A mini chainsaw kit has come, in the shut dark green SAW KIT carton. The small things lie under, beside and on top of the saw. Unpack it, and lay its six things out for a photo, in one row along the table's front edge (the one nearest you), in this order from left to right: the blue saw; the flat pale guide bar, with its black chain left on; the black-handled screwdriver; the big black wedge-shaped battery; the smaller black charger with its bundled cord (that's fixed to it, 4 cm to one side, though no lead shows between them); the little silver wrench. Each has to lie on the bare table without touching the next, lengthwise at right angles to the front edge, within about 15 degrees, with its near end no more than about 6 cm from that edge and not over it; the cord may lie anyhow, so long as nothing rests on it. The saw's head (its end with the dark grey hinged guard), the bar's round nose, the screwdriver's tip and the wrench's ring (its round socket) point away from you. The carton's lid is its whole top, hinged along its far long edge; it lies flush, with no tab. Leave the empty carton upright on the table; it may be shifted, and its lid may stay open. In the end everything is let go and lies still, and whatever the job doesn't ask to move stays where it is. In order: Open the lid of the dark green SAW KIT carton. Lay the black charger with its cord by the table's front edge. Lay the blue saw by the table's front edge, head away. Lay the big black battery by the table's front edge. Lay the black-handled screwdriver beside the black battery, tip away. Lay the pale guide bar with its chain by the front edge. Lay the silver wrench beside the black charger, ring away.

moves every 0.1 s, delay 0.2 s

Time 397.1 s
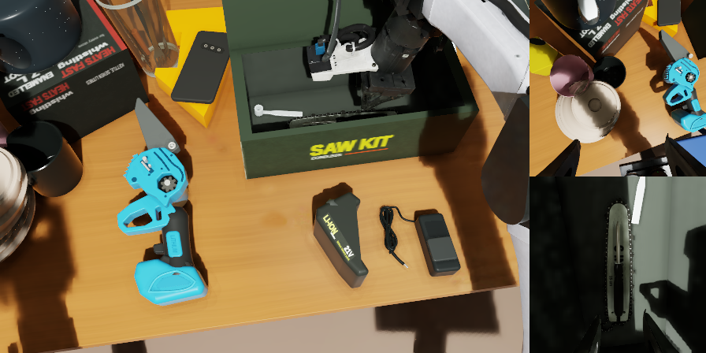C563 R533658363479598506492493599037 L412607316512588546597500476074

R501526496495495500500
R501526496495496499500
R501526496494496499500
R501524496494497500500
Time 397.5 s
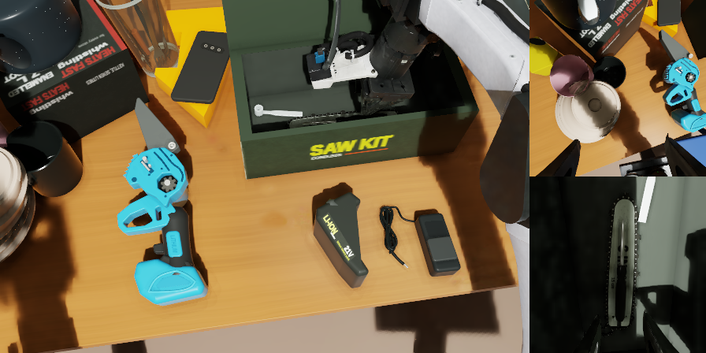C563 R533661362479598504489493599037 L412607316512588546597500476074

R500521496495497500500
R500517497496498500500
R500515497496498500500
R500515497496498500500
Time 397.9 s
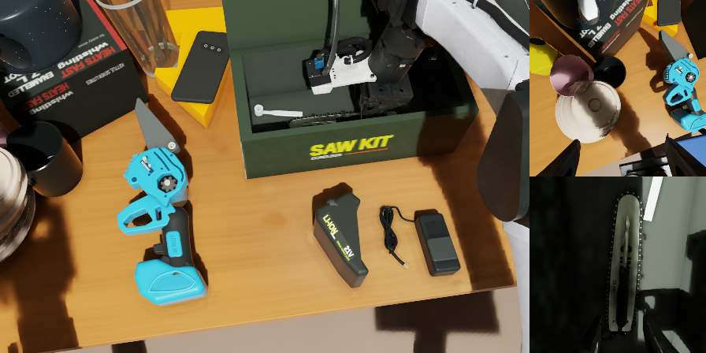C563 R533663362480598502488495599037 L412607316512588546597500476074

R500515497496498501500
R500513497497498501500
R499508498
R499503499
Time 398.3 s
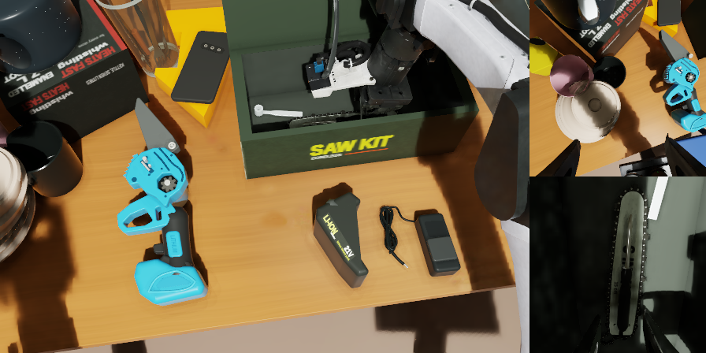C563 R533666362481598501486497599037 L412607316512588546597500476074

R498501500
R498501500
hold
hold
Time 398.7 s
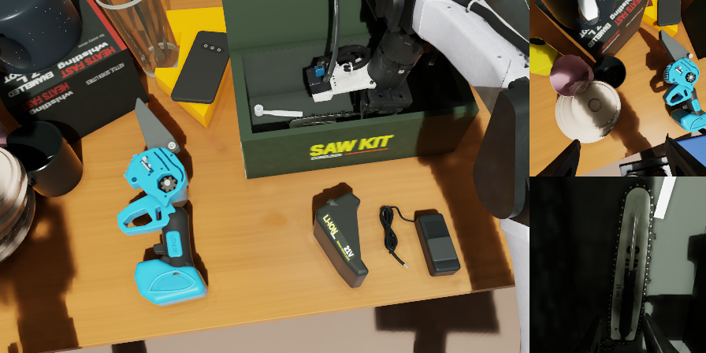C563 R533667361480598499485498599037 L412607316512588546597500476074

hold
hold
hold
R501506502499503500500
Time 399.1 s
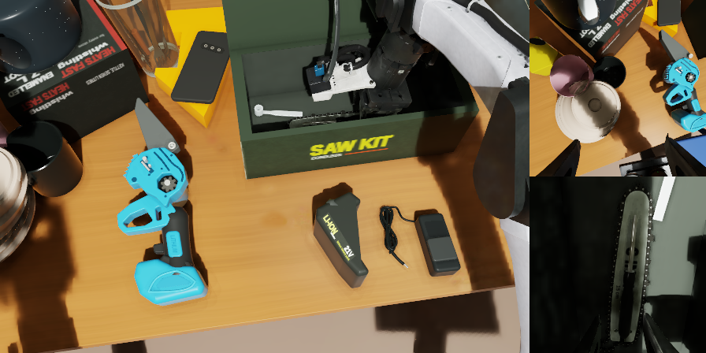C563 R533667361479598499485498599037 L412607316512588546597500476074

R502510504499505500500
R503513504499506499500
R504511503499507499500
R503509503499507499500
R503505502500506499500
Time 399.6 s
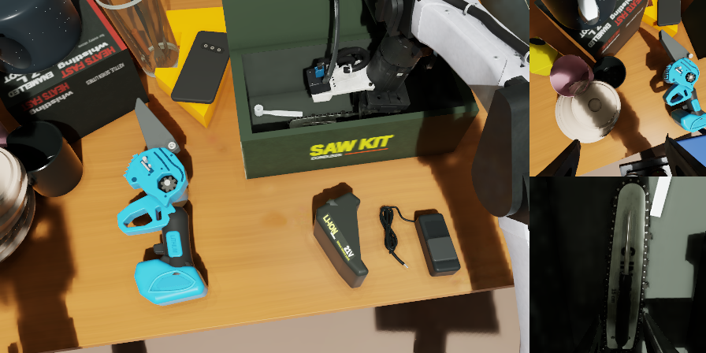C563 R533671363479598500488498599037 L412607316512588546597500476074

R503506501500504499500
R503507500499503499500
R502506501
R502504501
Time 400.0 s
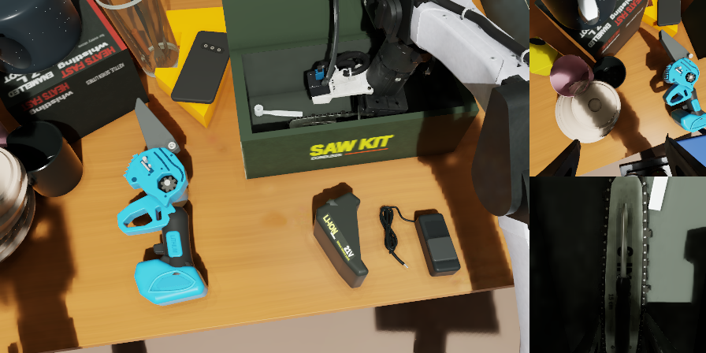C563 R534673363479598500491498600037 L412607316512588546597500476074

R502503500
hold
hold
hold
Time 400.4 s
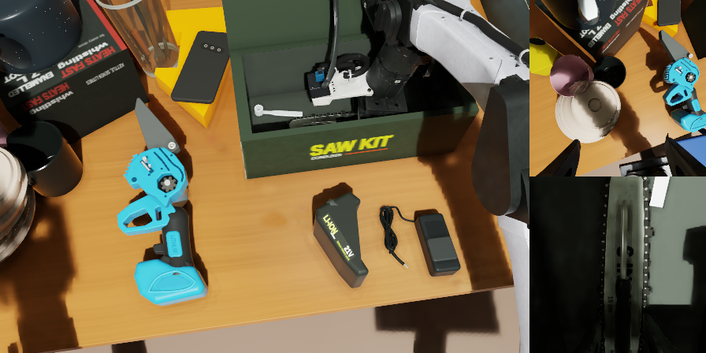C563 R534674363479598500492498600037 L412607316512588546597500476074

R501500501500502499495
R501500501500501499495
R501500501500501499490
R501500501501500499490
R501499501501500499490
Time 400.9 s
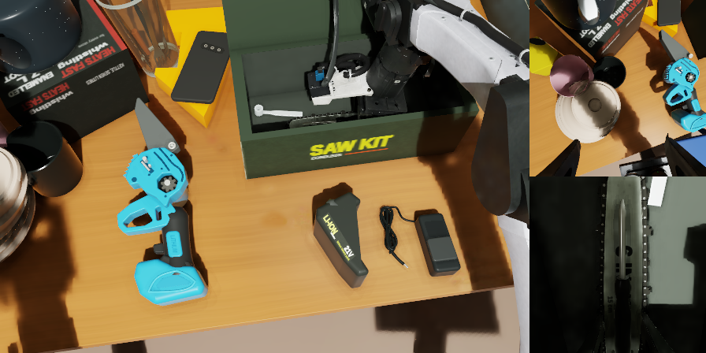C563 R534675363479598500493499600031 L412607316512588546597500476074

R501499501501500499490
R501498500500500500490
R500498500500500500492
R500498500500500500493
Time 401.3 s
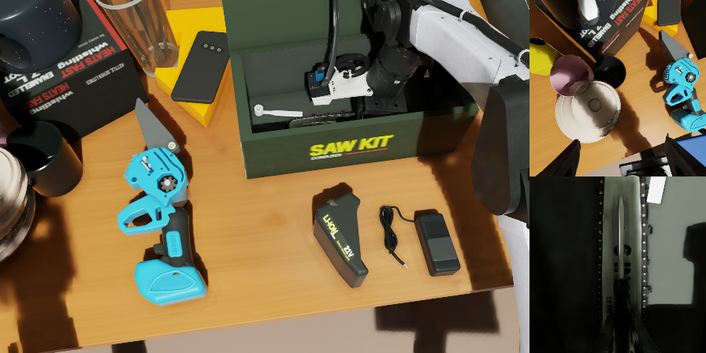C563 R534675363480598500494498600016 L412607316512588546597500476074

R500498500500500500495
R500498500501500500495
R499490505503500501505
R498482508504500501500
